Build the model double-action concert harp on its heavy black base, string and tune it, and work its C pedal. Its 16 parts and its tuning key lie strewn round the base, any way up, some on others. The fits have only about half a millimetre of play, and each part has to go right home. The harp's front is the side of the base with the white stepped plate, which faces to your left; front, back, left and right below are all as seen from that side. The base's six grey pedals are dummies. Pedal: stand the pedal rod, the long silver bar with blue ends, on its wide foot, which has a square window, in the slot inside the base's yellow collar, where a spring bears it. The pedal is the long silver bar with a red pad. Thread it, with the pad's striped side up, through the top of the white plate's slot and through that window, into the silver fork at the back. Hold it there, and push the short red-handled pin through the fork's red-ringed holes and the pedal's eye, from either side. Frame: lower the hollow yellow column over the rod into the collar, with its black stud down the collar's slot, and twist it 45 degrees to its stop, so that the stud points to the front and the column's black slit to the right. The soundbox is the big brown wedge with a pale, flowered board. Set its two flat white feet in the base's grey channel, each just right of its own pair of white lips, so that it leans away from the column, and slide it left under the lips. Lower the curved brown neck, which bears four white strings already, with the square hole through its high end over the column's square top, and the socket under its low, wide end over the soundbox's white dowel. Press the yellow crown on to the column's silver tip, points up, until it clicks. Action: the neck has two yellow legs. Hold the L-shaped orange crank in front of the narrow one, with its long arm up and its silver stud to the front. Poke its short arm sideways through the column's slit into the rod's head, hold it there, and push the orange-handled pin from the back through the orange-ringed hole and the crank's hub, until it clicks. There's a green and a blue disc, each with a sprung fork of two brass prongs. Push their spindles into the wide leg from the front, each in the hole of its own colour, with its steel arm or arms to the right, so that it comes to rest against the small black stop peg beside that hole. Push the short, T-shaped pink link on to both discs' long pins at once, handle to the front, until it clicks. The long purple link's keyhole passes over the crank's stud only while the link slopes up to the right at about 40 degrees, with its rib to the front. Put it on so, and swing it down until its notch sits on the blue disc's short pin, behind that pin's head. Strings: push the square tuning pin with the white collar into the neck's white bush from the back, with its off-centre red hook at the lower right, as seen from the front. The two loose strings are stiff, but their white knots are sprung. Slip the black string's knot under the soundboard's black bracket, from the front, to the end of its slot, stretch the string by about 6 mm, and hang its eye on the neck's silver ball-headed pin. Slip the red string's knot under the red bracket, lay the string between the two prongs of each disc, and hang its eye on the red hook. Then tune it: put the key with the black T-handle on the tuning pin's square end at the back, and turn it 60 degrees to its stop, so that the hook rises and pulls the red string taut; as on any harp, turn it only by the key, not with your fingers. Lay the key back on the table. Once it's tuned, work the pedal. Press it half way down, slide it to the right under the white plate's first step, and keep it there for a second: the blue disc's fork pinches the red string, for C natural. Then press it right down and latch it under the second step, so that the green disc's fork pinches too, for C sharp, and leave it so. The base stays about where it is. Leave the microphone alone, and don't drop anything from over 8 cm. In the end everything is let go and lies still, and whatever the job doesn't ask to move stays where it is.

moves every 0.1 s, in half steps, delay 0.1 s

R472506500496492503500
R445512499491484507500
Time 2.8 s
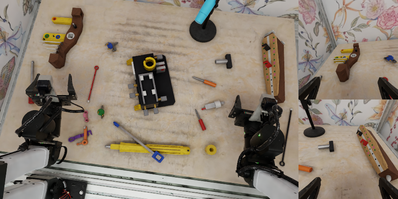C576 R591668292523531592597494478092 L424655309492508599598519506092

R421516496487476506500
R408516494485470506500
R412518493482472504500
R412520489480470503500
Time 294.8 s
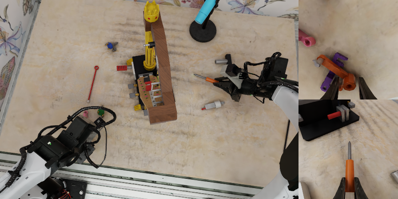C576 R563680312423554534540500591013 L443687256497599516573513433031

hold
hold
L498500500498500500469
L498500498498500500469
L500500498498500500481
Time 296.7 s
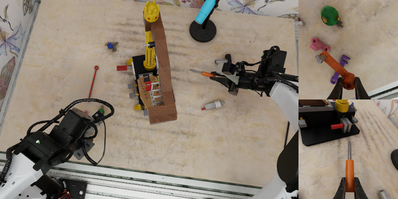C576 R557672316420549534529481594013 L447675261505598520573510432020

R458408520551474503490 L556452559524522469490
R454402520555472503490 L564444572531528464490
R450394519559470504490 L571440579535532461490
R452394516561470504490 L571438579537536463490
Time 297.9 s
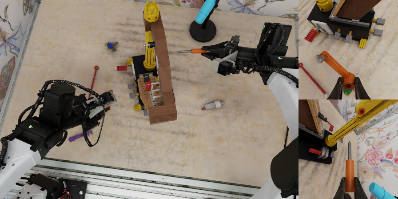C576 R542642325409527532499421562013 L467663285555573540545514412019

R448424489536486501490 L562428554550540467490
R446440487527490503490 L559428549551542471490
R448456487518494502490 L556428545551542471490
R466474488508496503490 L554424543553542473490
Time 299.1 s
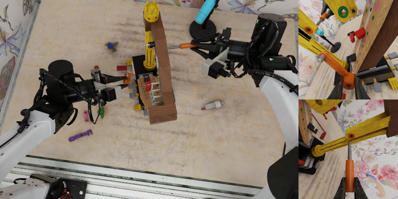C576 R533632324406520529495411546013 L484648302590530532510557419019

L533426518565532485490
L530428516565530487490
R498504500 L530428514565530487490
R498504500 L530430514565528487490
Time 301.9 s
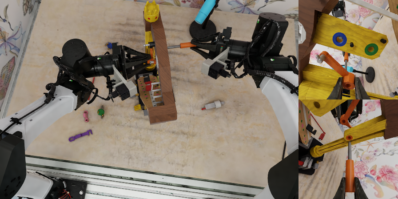C576 R532630324406520529495411545013 L502629310599502515502595470019

hold
hold
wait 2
L500500500496498499490
L502502502496498497490
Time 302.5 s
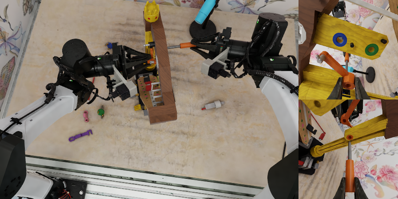C576 R532631324406520529495411545013 L502629310599502515502595470019

L502502502493496495490
L502504502493496495490
L500506502491494495490
L500508500491494495490
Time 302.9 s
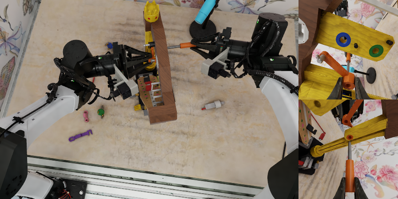C576 R532631324406520529495411545013 L503628311599500516505595468019

L500512500489494495490
L500514500489494495490
L500514500489494495490
L500514500489494495490
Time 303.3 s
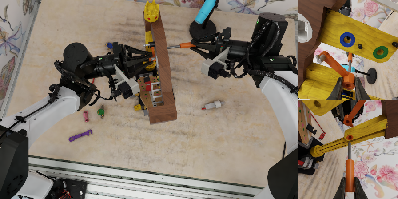C576 R532631324406520529495411545013 L503628311598497519509593466019

L497514504492494497490
L493516509492494499490
L494516513494494501490
L492514515494496501490
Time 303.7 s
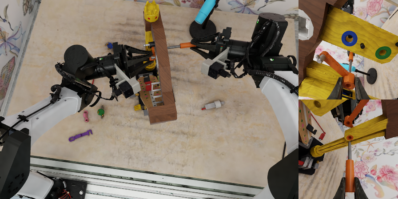C576 R532631324406520529495411545013 L504628312598496520511593464019

L492514513494496501490
L491508511
L493506509
L493506509
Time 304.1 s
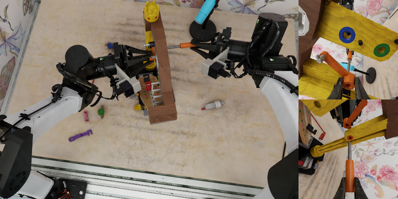C576 R532631324406520529495411545013 L504629313598496521511592463019

L493506507
L493506509
L495506507
L497506504
L496504503
hold
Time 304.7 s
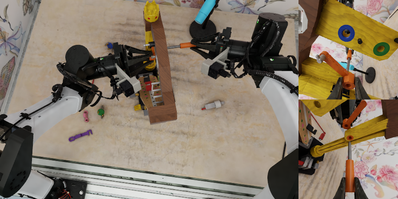C576 R532631324406520529495411545013 L504630313598497521511592462019

hold
L498500502
L499500504
L499500506
L499498508
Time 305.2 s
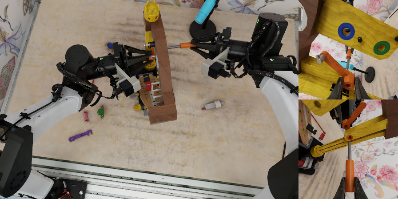C576 R532631324406520529495411545013 L503630313598497522511592462019

L499498508502500498490
L499496508
L499496508
L499490510505502495490
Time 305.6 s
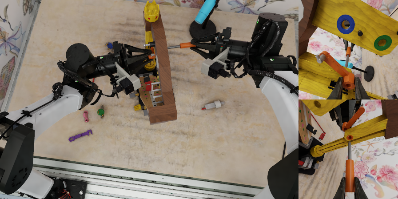C576 R532631324406520529495411545013 L503631315597498522511591460019

L499488506505502495490
L500488502506502497490
L499486496506504497490
L501486496508504497490
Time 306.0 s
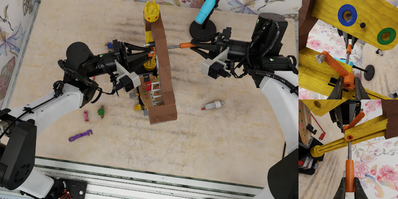C576 R532631324406520529495411545013 L503632317597497523512591460019

L501486496508504497490
L501486496508504497490
L501488494506504499490
L501490496
L501494496
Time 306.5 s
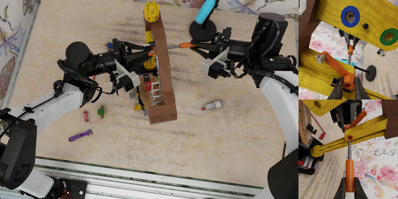C576 R532631324406520529495411545013 L503631317597496523513591461019

L501496496
L499498496
L500498498
hold
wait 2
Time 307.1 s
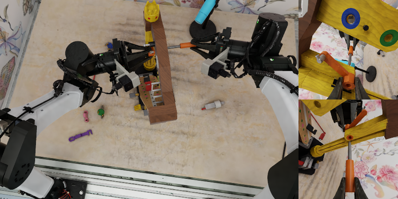C576 R532631324406520529495411545013 L503630316598496522513591462019

L499498504
L497496510
L496498513
L498502512
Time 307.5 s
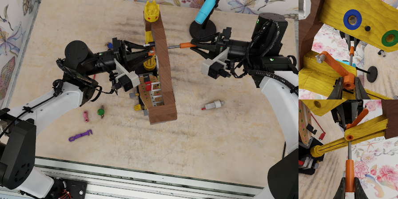C576 R532631324406520529495411545013 L503629317598495521513592463019

L497512508
L499512508
L499512508
L499512508
L499512508
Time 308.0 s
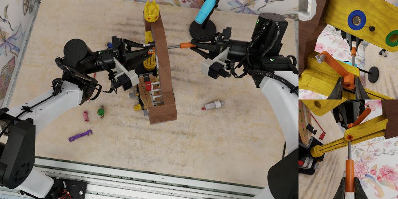C576 R532631324406520529495411545013 L503628317598495520513592464019

L499512506
L499512506
L499512506
L499510504
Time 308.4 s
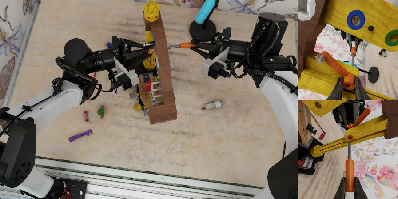C576 R532631324406520529495411545013 L503629317598495520512592464019

L499508504
L499508504
L499506504
L499506504
L499506504
hold
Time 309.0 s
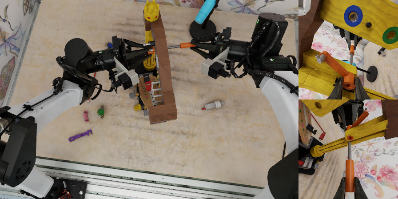C576 R532631324406520529495411545013 L502630318598496521512592462019

L501494496
L501494496
L501496496
L499496496
L499496496
L499496496
R494498501 L501496496
R490496501 L501496496
R486496500 L499496496
R482496500 L499496496
R484496500 L499496496
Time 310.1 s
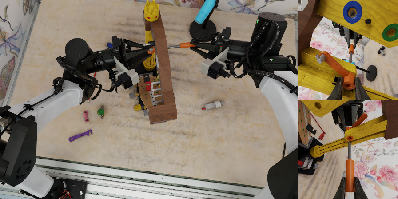C576 R532631324406520529495411545013 L502630318598496521512592462019

R490498499 L501496496
R494498501 L499498496
R496498501
R496498501
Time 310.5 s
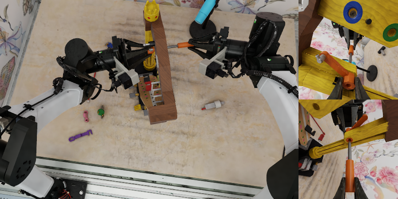C576 R530630324406520529495411545013 L502630318598496521512592462019

R496500501
R496500499
R496500499
hold
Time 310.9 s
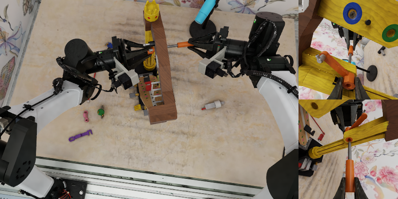C576 R530630324406520529495411545013 L502630318598496521512592462019

hold
hold
hold
hold
hold
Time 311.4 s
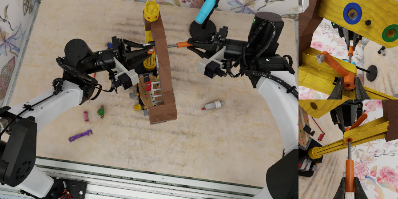C576 R530631324406520529495411545013 L502630318598496521512592462019

hold
R500496498
R500496498
R500496498
R499494496
R500494498
R500494498
R500492498
R500492498
R500494498
R500496498
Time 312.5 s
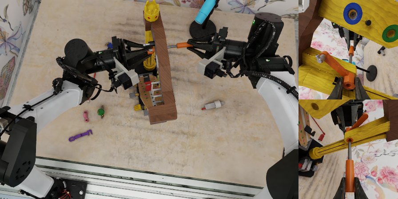C576 R530631324406520529495411545013 L502630318598496521512592462019

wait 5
R498500500
R498502500
hold
R496502499
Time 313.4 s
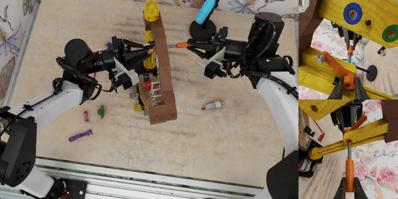C576 R530630324406520529495411545013 L502630318598496521512592462019

R494500499
R492500499
R490498499
R488496500
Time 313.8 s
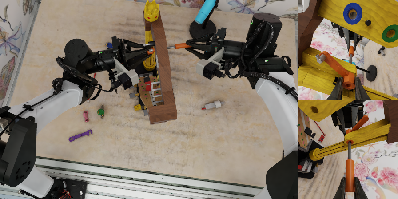C576 R528631323406521528495411546013 L502630318598496521512592462019

R484496500
R486496500
R490496499
R496498501
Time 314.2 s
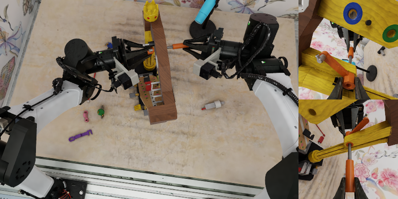C576 R526630323407521529495411546013 L502630318598496521512592462019

hold
hold
L500498502
L498498502
L498498502
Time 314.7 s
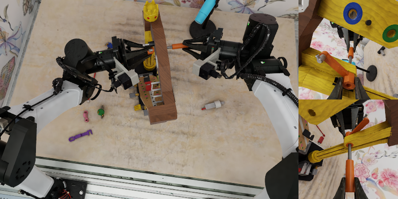C576 R526630323407521529495411546013 L502630318598496521512592462019

L498498502
L499498504
L499498504
L499498504
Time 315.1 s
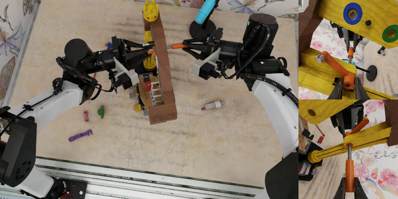C576 R526630323407520529495411545013 L502630318598496521512592462019

L499498504
L499498504
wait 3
R492500499
R481500496
R475498495
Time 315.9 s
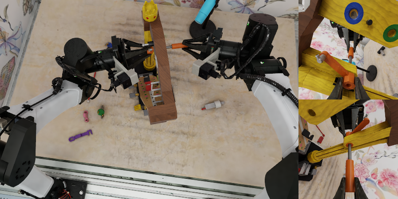C576 R526630323407520529495411545013 L502630318598496521512592462019

R469498494
R471498496
R473498495500498500490
R469498494
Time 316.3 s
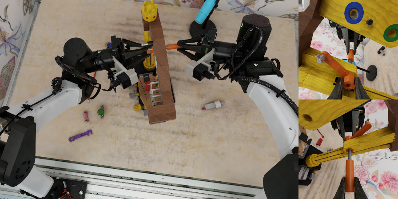C576 R522630323407520529495411545013 L502630318598496521512592462019

R463498493
R465498493
R462498491
R458498489500494500490
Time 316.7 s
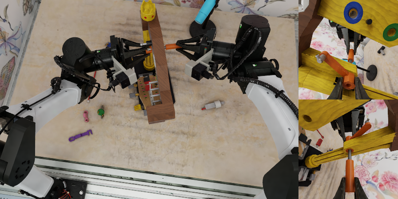C576 R522630323407520529495411546013 L501630318598496521512592462019

R456496486500492500490
R453496482500490500490
R451494480500488502490
R448494477500486502490
R449494479500486502490
R451494478502486502490
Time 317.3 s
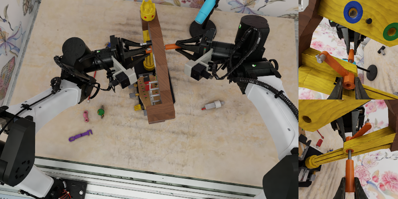C576 R520630322407520529495412546013 L501630318598496521512592462019

R463494481500488502490
R482494486500490502490 L497500504
R484494486500490502490 L497500504
R484494486500490502490 L497500504
R484494486500490502490 L497500504
R484494486500492502490 L497500504
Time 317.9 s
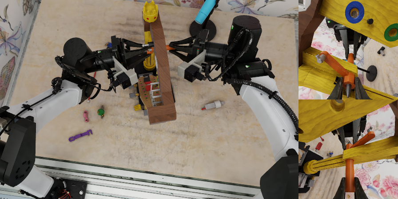C576 R517630321406521528494411546013 L502630318598496520512592462019

R484494488500492502490 L499500504
R486496488501492504490
R486496488501492504490
R486496488501492504490
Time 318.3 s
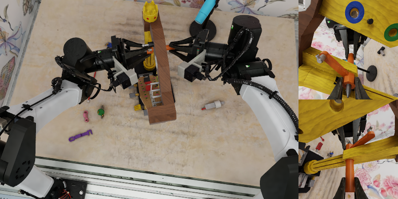C576 R517630321406521528494412546013 L502630318598496521512592462019

R487496490500492502490
R489496489500492502490
R489496489500492502490
R489496489503492504490
R489496489503492504490
R489496489503492504490
R489496489501492504490
R489496489501492504490
R489496489501492504490
R489496489501492504490
R493498495500496502490 L498500502500498500514
R500500500500500500490 L498500502500498500508
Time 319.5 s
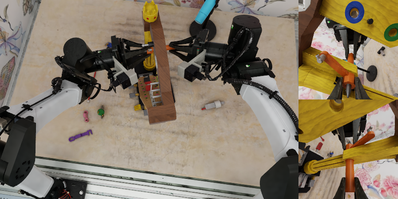C576 R517630321406521528494412546013 L502630318598496521512592462019

R500500500500500500514 L480502499500498500506
R502502500500500500510 L463502495
R516498496500500500508 L448506489
R557504519499516494500 L441512482
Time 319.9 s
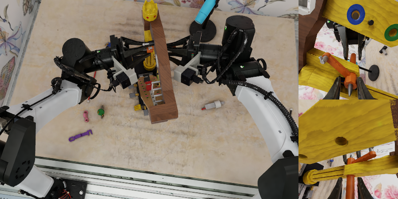C576 R511629316403518518492411545024 L500629319597494523514592464026

R585506533499524492500 L450508472494506501500
R584508539499528490500 L471504463496512501500
R582508540499530490500 L491504459496516503500
R578508540499530490500 L498504458494518503500
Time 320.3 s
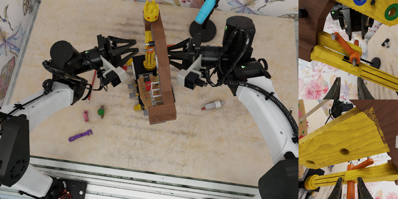C576 R512627314402516513491411545024 L492630321596493529517592466026

R578510540498530488500 L500506458492518503500
R580512540498532488500 L500506458493518505500
R582514540498532488500 L501508460493518505500
R580512540498532488500 L501508466495516505500
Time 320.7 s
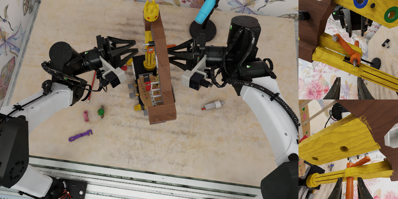C576 R514626313402516513492411544024 L492629320596493528517592466026

R576516538496532488500 L501512476494514503500
R570520539496532488500 L502516484494510503500
R566522542494530489500 L501512490494506503500
R564524542494530489500 L501508496
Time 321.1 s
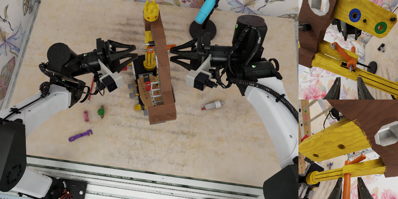C576 R516625313402515513492410543024 L492630316597495522513592463026

R564526542494532487500 L500504500
R562526544496532486500
R563524546496532486500
R556524543496530488500
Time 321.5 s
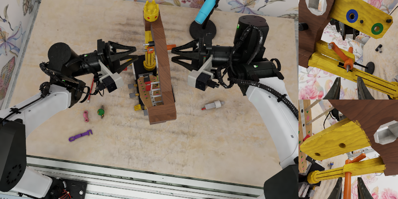C576 R519625313402515514492411544024 L492631316598496521512591461026

R537520533496524488500
R517518522499518490500
R506514513499512492500
R501512508499508494500
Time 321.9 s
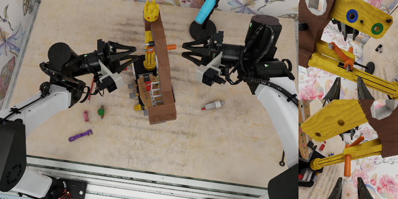C576 R525627317405519524494411546024 L492631316598496521512591461026

R499508506
R498506502
R496502501
R496502499
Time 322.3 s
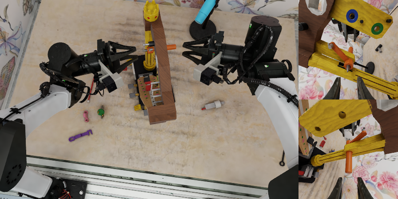C576 R526628318406521527493411546024 L492631316598496521512591461026

R496500499
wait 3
L498502500494496499500
L494504501486494498500
L490510503473488497500
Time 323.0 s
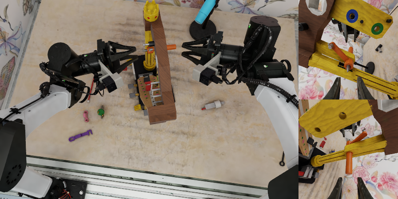C576 R525628318406521527493412546024 L492631316598496522513591461026

L487516506461484497500
L485522506453478496500
L485526506447476495500
L485530506443474493500
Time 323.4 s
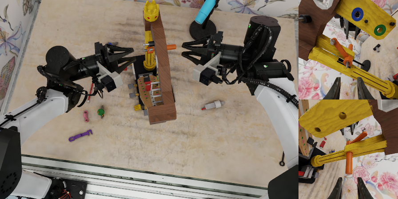C576 R525628318406521527493412546024 L490632315596498529517585450026

L487532506441474494500
L488534502441474494500
L488536500441472494500
L489538495440472492500
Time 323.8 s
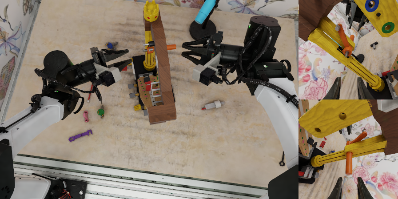C576 R525628318406521527493411546024 L487634316591505541526570433026

L493540493440472492500
L495542491442472491500
L492542489442470491500
L492544485444470489500
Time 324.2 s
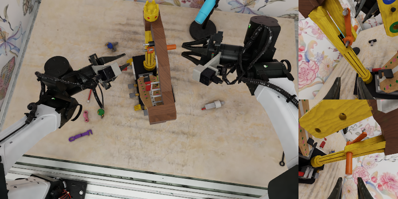C576 R525628318406521527493411546024 L484638314585514551539550423026

L492544483444468489500
L489544481446468489520
L489544479446466491520
L489542479451464492511
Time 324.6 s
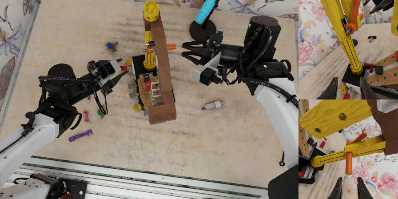C576 R525628318406521527493411546024 L482643311577524559553529420040

L489544477455464494500
L489544477459466497500
L485544478462468499500
L487538480468470500500
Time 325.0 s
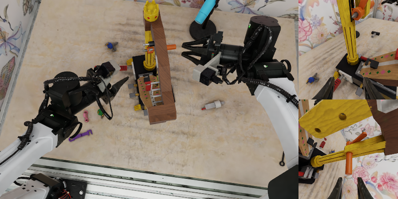C576 R525628318406521527493411546024 L480647308567535565566512425046

L487536478472472500500
L489536475474472501500
L489534475474474501500
L488532473476472501500
